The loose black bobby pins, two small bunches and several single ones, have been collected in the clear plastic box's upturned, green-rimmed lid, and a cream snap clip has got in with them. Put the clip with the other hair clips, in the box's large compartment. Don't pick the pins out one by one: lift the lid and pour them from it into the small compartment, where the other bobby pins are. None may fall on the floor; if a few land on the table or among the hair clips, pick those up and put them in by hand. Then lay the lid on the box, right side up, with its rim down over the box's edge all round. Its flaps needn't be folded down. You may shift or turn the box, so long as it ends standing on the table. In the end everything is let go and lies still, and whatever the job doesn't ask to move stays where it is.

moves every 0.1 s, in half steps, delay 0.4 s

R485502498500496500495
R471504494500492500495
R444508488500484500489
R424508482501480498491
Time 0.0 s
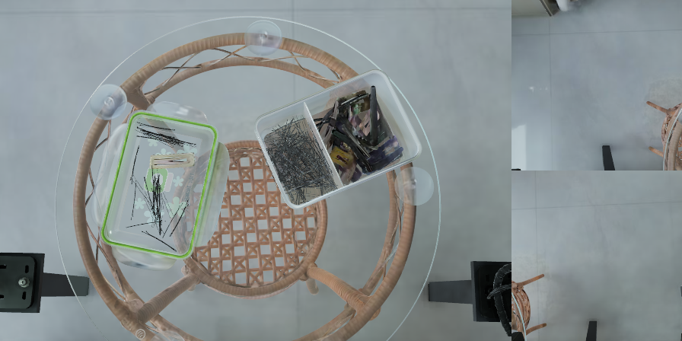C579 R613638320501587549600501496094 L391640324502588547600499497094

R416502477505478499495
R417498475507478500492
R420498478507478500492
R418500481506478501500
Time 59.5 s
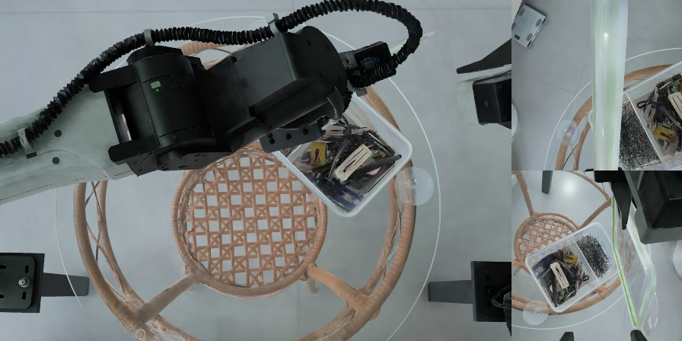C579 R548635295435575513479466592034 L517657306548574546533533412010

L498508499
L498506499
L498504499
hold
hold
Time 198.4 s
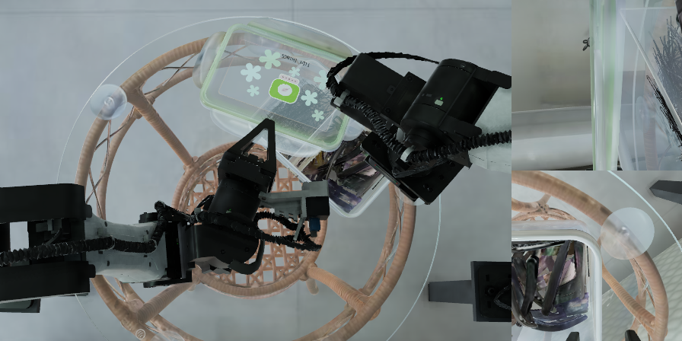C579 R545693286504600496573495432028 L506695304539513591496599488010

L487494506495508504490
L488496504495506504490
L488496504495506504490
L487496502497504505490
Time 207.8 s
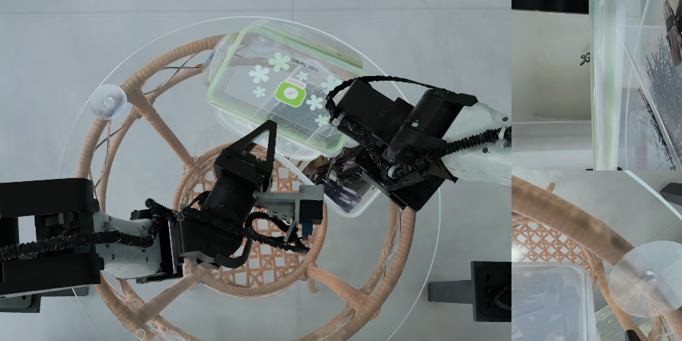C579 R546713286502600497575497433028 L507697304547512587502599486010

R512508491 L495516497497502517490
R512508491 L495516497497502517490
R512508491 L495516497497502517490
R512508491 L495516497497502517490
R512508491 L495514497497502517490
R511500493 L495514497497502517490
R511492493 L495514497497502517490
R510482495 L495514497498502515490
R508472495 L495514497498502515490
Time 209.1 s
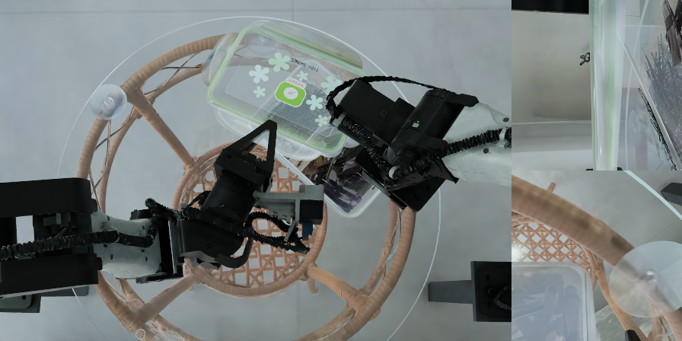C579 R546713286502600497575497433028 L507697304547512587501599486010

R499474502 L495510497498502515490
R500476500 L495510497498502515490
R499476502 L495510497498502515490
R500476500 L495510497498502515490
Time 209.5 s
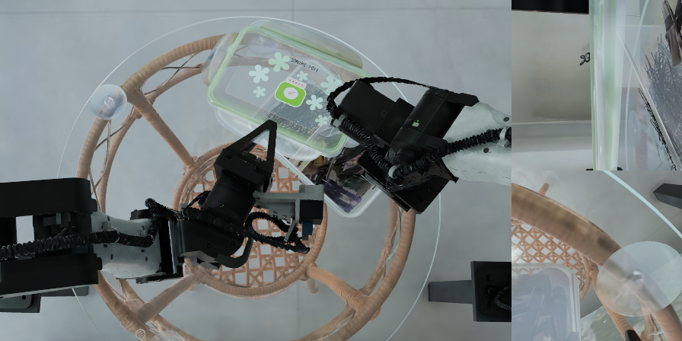C579 R548712285504600496575494434028 L507697304547512587501599486010

R500476500 L495510497498502515490
R499476502 L495510497498502515490
R500476500 L495510497498502515490
R499478502 L495510497498502515490
R497486501 L495510497498502515490
R497494501 L495510497498502515490
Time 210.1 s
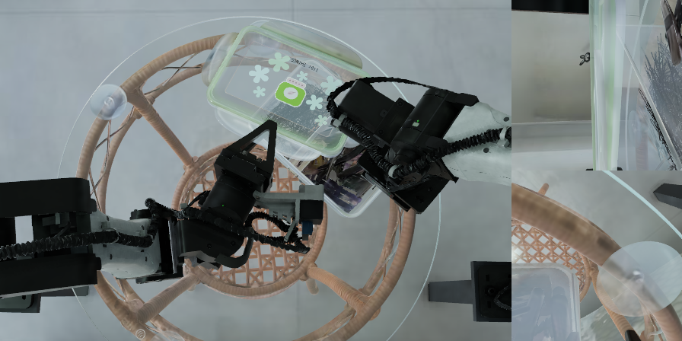C579 R548712285504600496575494434028 L507697304547513587500599485010

L495510497498502515490
L495508497499502513490
L495508497499502513490
R498504499 L495508497499502513490
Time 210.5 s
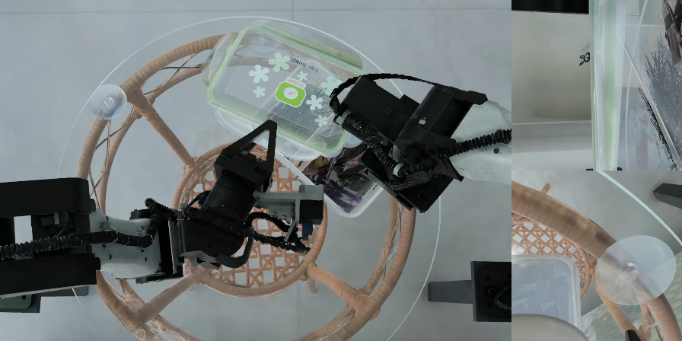C579 R548709285504600496574494433028 L507697304547513587500599485010

R500508500 L495508497499502513490
R501512498 L495508497499502513490
R502516497 L495506497499502513490
R502520497 L495506497499502513490
R502522497 L495506497499502513490
R501526498 L495506497499502513490
R501528498 L497506498499502513490
R501530498 L497506498499502513490
R501532498 L495506497499502513490
R501530498 L495506497499502513490
R501528498 L497506498499502513490
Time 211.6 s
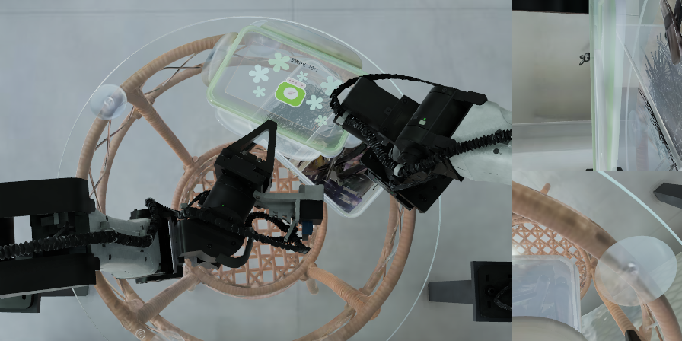C579 R548710285504600496574495433028 L507697304547513587500599485010

R501526498 L497506498499502513490
R502526497 L495504497499502513490
R501522498 L495504497499502513490
R501516498 L495506497499502513490
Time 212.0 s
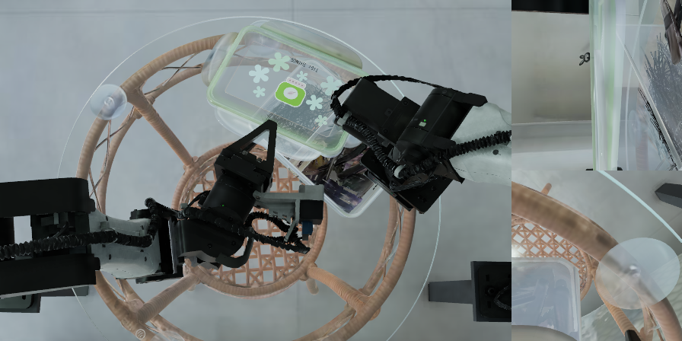C579 R548710285503600496574495433028 L507697304547513587500599485010

R501508498 L495506497499502513490
R501504498 L497506498499502513490
L497506498499502513490
L497506498499502513490
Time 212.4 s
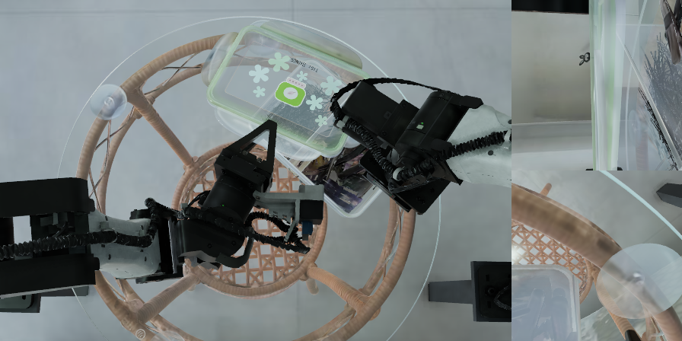C579 R548713285503600496574496433028 L507697304547513587500599485010

L497506498499502513490
R500500500 L497504498499502513490
R499500502 L495506497499502513490
R498500503 L495506497499502513490
R497500505 L497504498499502513490
R497500505 L497506498499502513490
R497498505 L497506498499502513490
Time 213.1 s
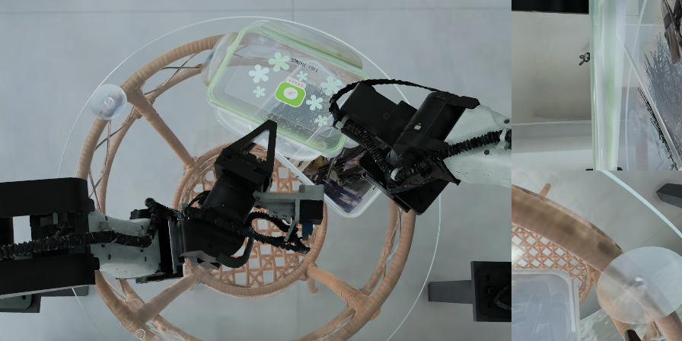C579 R548714285503600496574495433028 L507697304547513587500599485010

R497500505 L497506498497502512490
R497500505 L497506498499502513490
R497502505 L495506497499502513490
R497502505 L497506498497502512490
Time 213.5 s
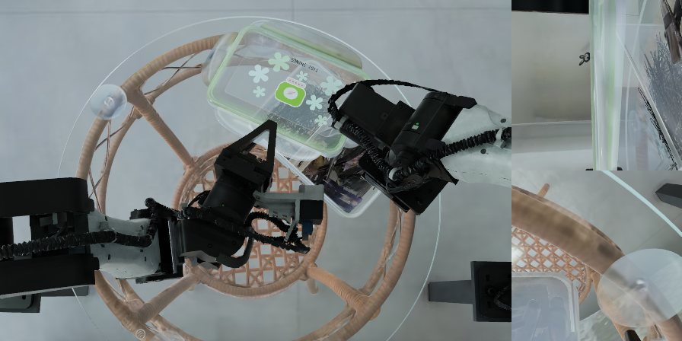C579 R548714285504600496574495433028 L507697304547513587499599485010

R497504505 L497506498497502512490
R497504505 L497506498497502512490
R497504505 L497506498498502511490
R497504505 L497506498498502511490
R497504505 L497506498498502511490
R497504505 L497506498498502511490
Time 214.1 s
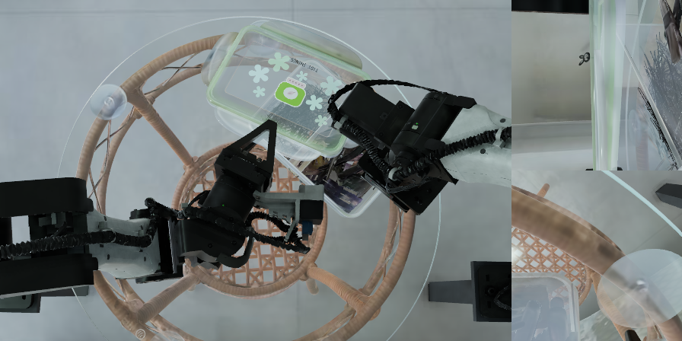C579 R548715285504600496574495433028 L507697304547513587499599485010

R497504505 L497506498498502511490
R497504505 L497506498498502511490
R497504505 L497506498498502511490
R497504505 L497506498498502511490
R497504505 L497506498499502509490
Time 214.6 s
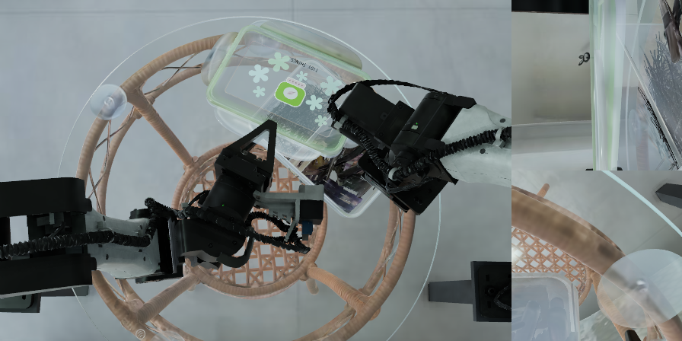C579 R548715285504600496574495433028 L506697304547514587498599485010

R497504505 L497506498499502509490
R498494503 L497508498499502509490
R498486503 L497508498499502509490
R499478502 L497506498499502509490
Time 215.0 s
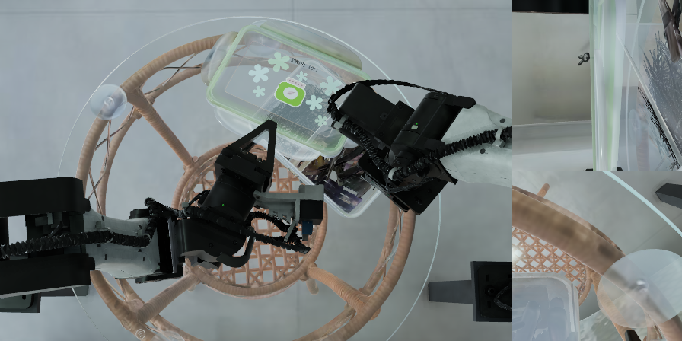C579 R548715285504600496574495433028 L506697304547514587498599485010

R501470503 L497506498499500509490
R502472501 L497506498499500509490
R502474501 L497506498499502509490
R502476501 L497508498499502509490
R502480501 L497508498499502509490
R502482501 L497508498499502509490
R502484501 L497506498499500509490
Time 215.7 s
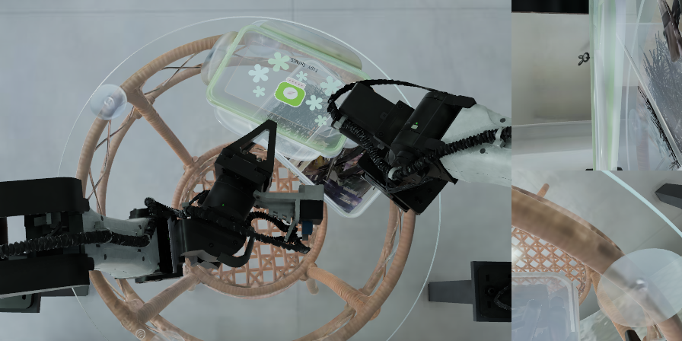C579 R548714285504600496574494433028 L506697304547514587498599485010

R502486501 L497506498499500509490
R502490501 L497508498499502509490
R502492501 L497508498499502509490
R502494501 L497508498500500507490
R502494501 L497508498500500507490
R502494501 L497508498500502507490
R502494501 L497508498500502507490
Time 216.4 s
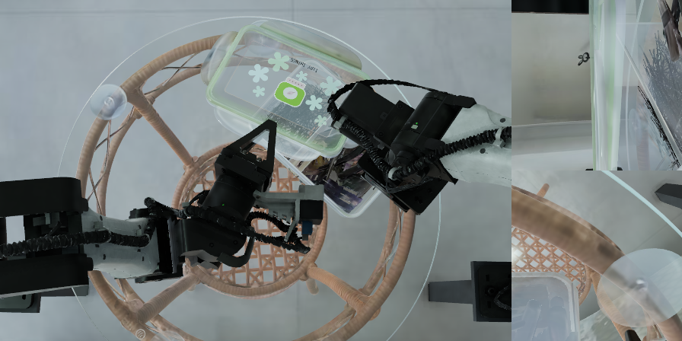C579 R548714285504600496574494433028 L506697304547515587497599485010

R502494501 L497506498499500506490
R502494501 L497506498499500506490
R502494501 L497508498500500507490
R500494500 L497508498499500506490
R500494500 L497508498499500506490
R500494500 L497508498499502506490
R500494500 L497508498499500506490
R500494500 L497508498499500506490
R500494500 L497508498499500506490
R501496498 L497508498499500506490
L497508498499502506490
L497508498499500506490
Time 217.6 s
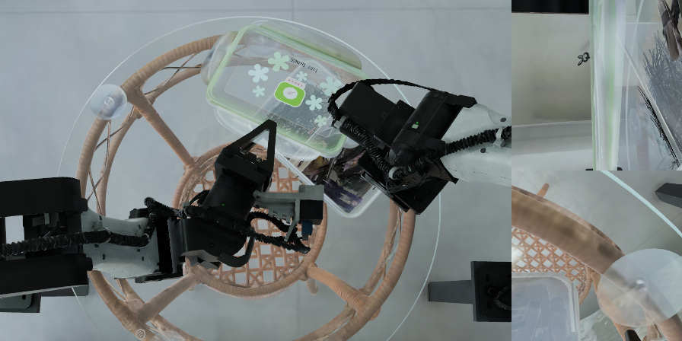C579 R548714285503600496574495433028 L506697304547515587497599485011

L497508498499500506490
L497508498499500506490
R500500500501500498507 L497506498499500506490
R500500500501500498507 L497508498499500506490
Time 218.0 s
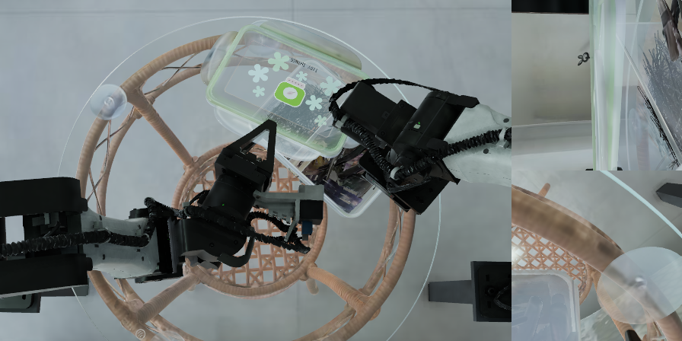C579 R548714285503600496574495433028 L506697304547515587497599485011

L497508498499502506490
L497508498499500506490
L497508498499500506490
L497506498499500506490
L497508498499500506490
L497508498499500506490
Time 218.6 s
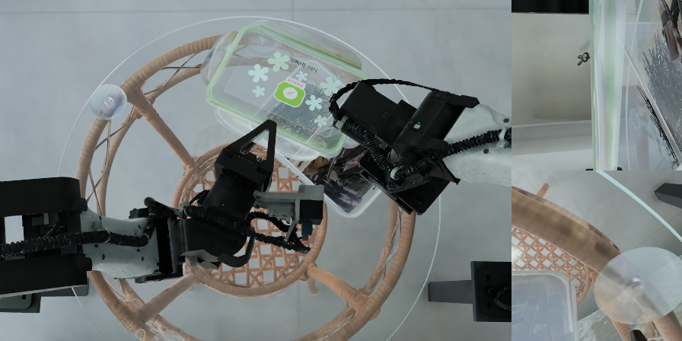C579 R548714285504600496574494433035 L506697304547515587497599485011

R500500504 L497508498499502506490
R500502504 L497508498499500506490
R500504504 L497508498
R498504503 L497508498
R498506503 L497506498
R498508503 L497508498
R498508503 L497508498499500506490
R499510502 L497508498
R499510502 L497508498
R498510503 L497508498
R498510503 L497508498
R498510503 L497508498
R499508502 L497508498
R499508502 L497508498
R500508500 L497508498
R500508500 L497506498
R500506500 L497508498
L497508498
L497506498
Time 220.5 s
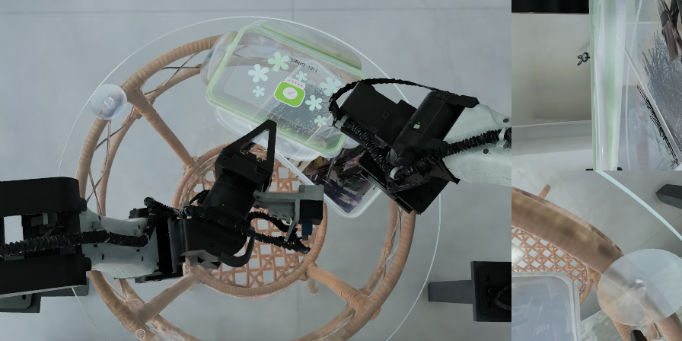C579 R548714285504600496574495433035 L506697304547515587496599485011

L497508498
L497506498
L497506498
R500502500 L497506498
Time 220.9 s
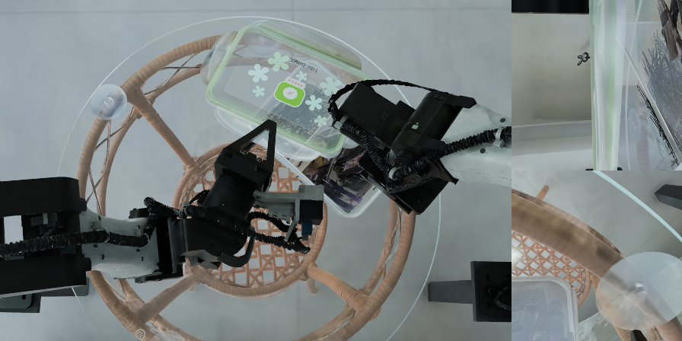C579 R548715285504600496574494433035 L506697304547515587496599485011

L497508498
L497508498
L497506498
L497506498
L497508498
L497506498
L497506498
L497506498
R501500498 L497508498
R505500496498500499500 L497508498
R508500495 L497506498
R509500494496500495500 L497506498
R511500490496500495500 L497508498
R513500489494498494500 L497506498
R517500487494500494500 L497506498
R518500485494500491500 L497506498
R518500485494498491500 L497508498
R518500485494498491500 L497506498
R518500485494500491500 L497506498
R518498485494500491500 L497506498
R518500485494500491500 L497506498
R520500486494500491500 L497506498
R520500486494500491500 L497506498
R517500487494500491500 L497506498
R517500487494500491500 L497506498
R517498487492500493500 L497506498
R517496487494500494500 L497506498
R515496486494500494500 L497506498
R515494486494498494500 L497506498
R515492486494498494500 L497506498
R514492488494500494500 L497506498
R514490488494500494500 L497506498
R514488488494500494500 L497506498
R515488486494498494500 L498506499
R514486488494498494500 L497506498
R514486488494500494500 L497506498
R513484489494500494500 L497506498
R511484490496498495500 L497506498
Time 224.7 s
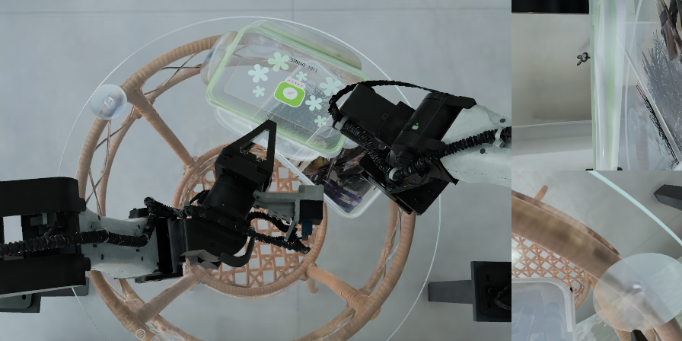C579 R549715285505600496574494433035 L506697304547515587496599485011

R508482491 L496506500
R507482492 L496506500
R506480494 L496506500
R506480494 L496506500
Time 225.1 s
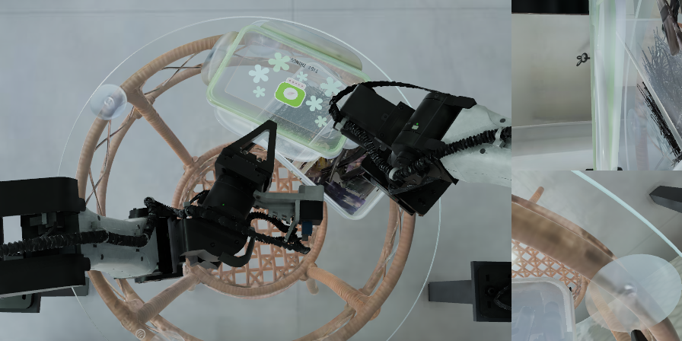C579 R550715284506600495574492433035 L506697304547516587496599484011

R503478495 L496506500
R503478495 L497506501
R503478495 L497506501
R502476497 L496506502
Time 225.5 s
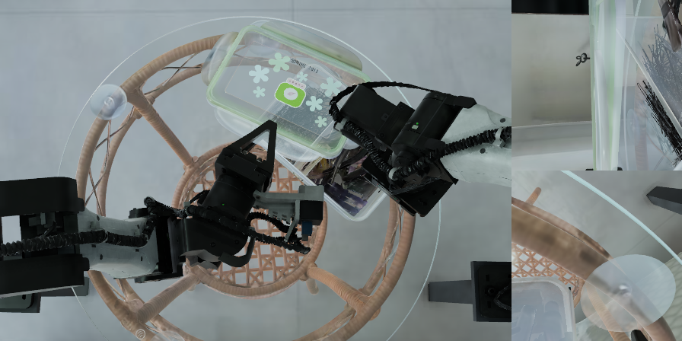C579 R550715284507600494574491433035 L506697304547516587496599484011

R502476497 L496506502
R504476498 L497504501
R502476497 L497504501
R502476497 L497504501
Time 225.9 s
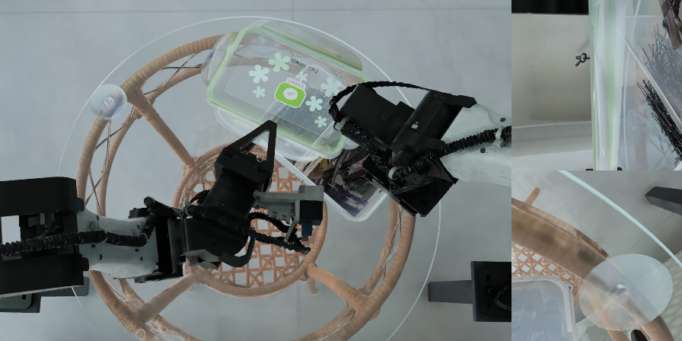C579 R550714284508600494574490433035 L506697304547516587496599484011

R502476497 L497506501
R502476497 L497504501
R501480498 L497504501
R499484497 L497504501
R498492499 L497504501
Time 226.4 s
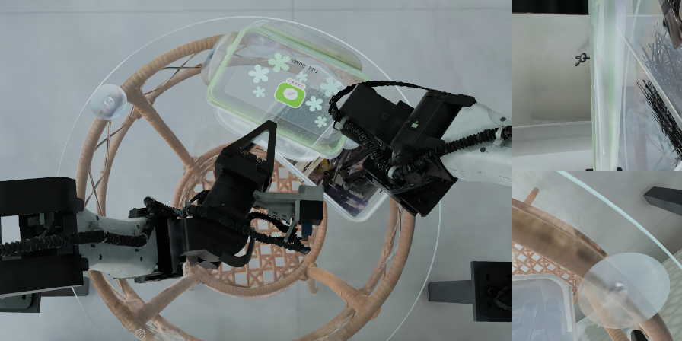C579 R550714284508599494574490433035 L506697304547516587496599484011

R497498501 L497504501
L497504501
L497504501
L497504501
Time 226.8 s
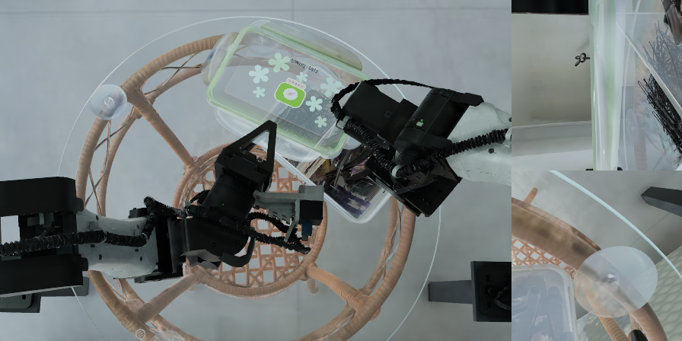C579 R551711283508599494574489433035 L506697304547516587497599483011

L497504501
L497504501
L496504502
L497504501
L497504501
L497504501
L497504501
L497504501
L497504501
R497498501 L497504501
L497504501
R497496501 L497504501
R497494501 L497504501
R499492502 L497504501
R500492500 L497504501
R500492500 L497504501
R500492500 L497504501
R500492500 L497504501
R500492500 L497504501
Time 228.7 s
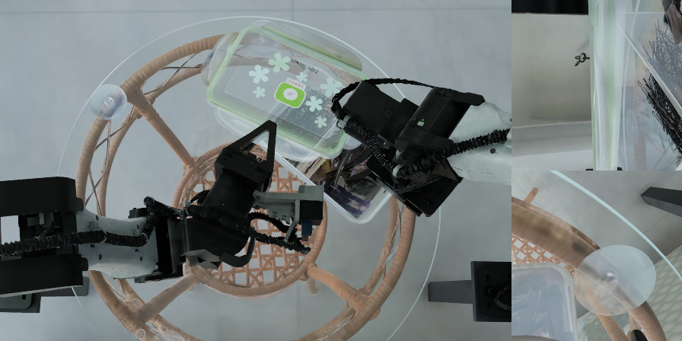C579 R551711283508599494574489434035 L506697304547516587496599483011

R500492500 L497504501
R500492500 L497504501
R500492500 L497504501
R501490498 L497504501
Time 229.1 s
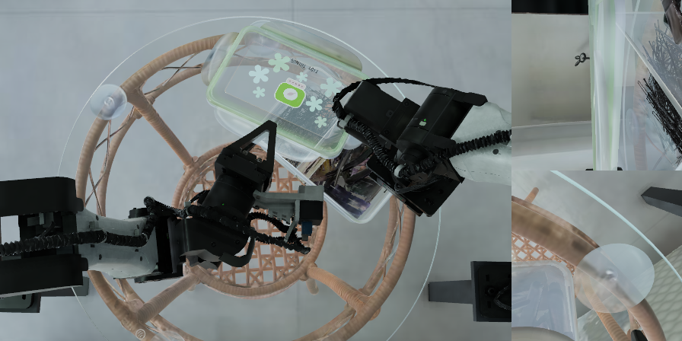C579 R551710283508599494574490434035 L506697304547516587496599483011

R501490498 L497504501
R503490499 L497504501
R503492499 L497504501
R501492498 L497504501
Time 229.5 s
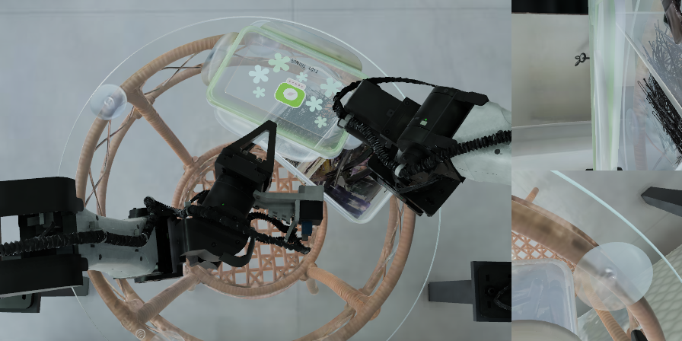C579 R551709283508599494574490434035 L506697304547516587496599483011

R501492498 L497504501
R501492498 L497504501
R503492499 L496504502
R503492499 L496504502
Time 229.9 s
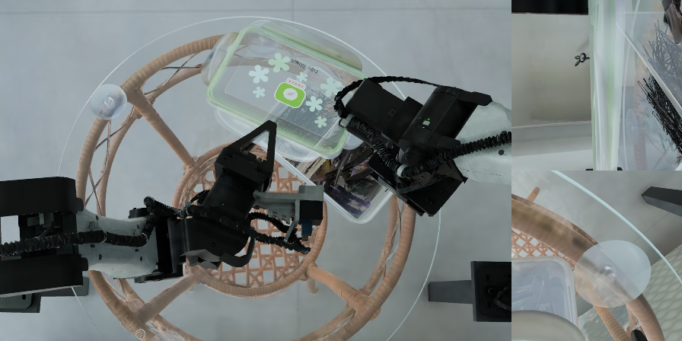C579 R551709283508600494574490434035 L506697304547516587496599483011

R503492499 L497504501
R502492497 L497504501
R502492497 L497504501
R504490498 L497504501
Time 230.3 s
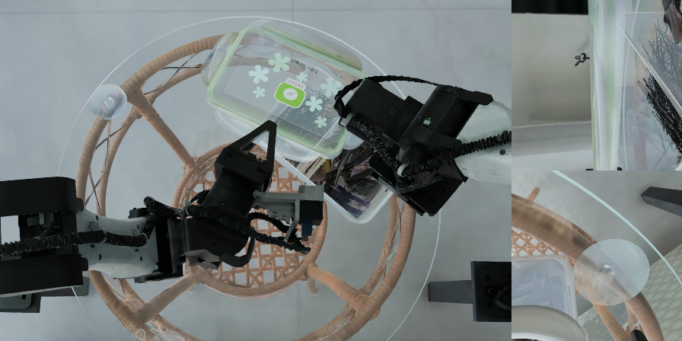C579 R551708283508600494574490434035 L506697304547516587496599483011

R504490498 L497504501
R504490498 L497504501
R504492498 L497504501
R504492498 L497504501
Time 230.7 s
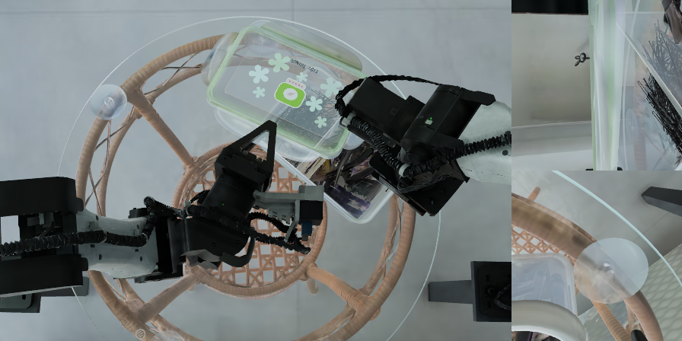C579 R551707283508600494574490434035 L506697304547516587496599483011

R504492498 L497504501
R504492498 L497504501
R504492498 L497504501
R504492498 L497504501
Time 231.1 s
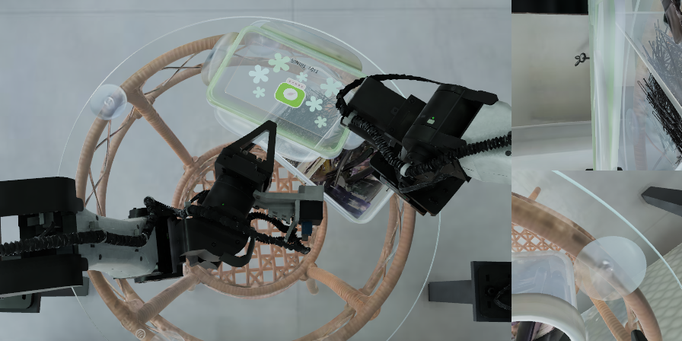C579 R551707283507600494574491434035 L506697304547516587496599483011

R505492496 L497504501
R505490496 L497504501
R505490496 L497504501
R505490496 L497504501
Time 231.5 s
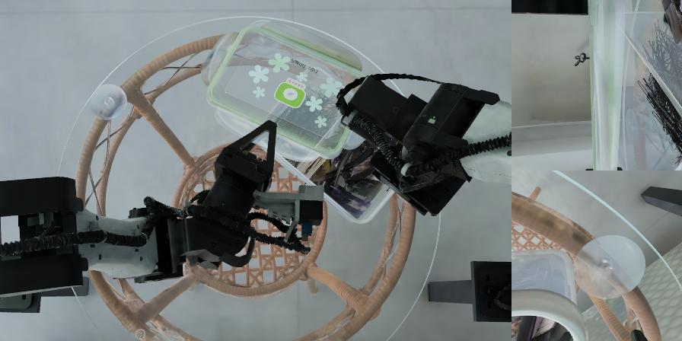C579 R551706283507600494574491434035 L506697304547516587496599483011

R505494496 L497504501
R505496496 L497504501
R505496496 L497504501
R504496498 L497504501
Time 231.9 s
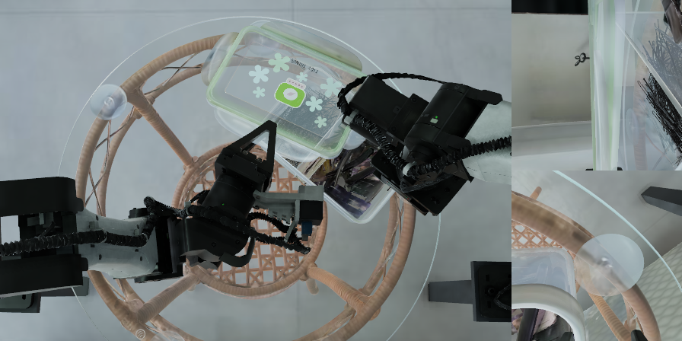C579 R551705283507600494574491434035 L506697304547516587496599483011

R504496498 L497504501
R504498498 L497504501
R504498498 L497504501
R504500498 L497504501
R504500498 L497504501
